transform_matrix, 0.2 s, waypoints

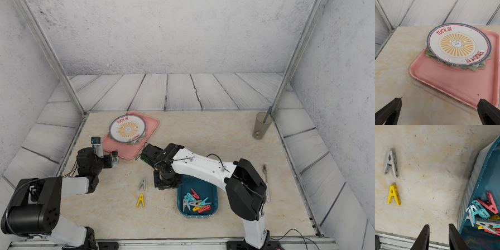R 213 24 111, 10 10 -99, 16 -98 -9, 26. L 390 326 89, 89 5 -45, 4 -100 -2, 93. Camera -153 -57 875, 67 0 -74, -1 -100 0
right matrix: 0.982 0.162 0.099 0.213 0.152 -0.983 0.104 0.024 0.114 -0.087 -0.990 0.111; gripper: 0.026
left matrix: 0.455 0.044 0.889 0.390 0.003 -0.999 0.048 0.326 0.890 -0.019 -0.455 0.089; gripper: 0.093

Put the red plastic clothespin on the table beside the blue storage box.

right matrix: 0.931 0.359 0.065 0.229 0.345 -0.924 0.161 -0.045 0.118 -0.128 -0.985 0.106; gripper: 0.021
left matrix: 0.454 0.044 0.890 0.390 0.003 -0.999 0.047 0.326 0.891 -0.018 -0.454 0.089; gripper: 0.094
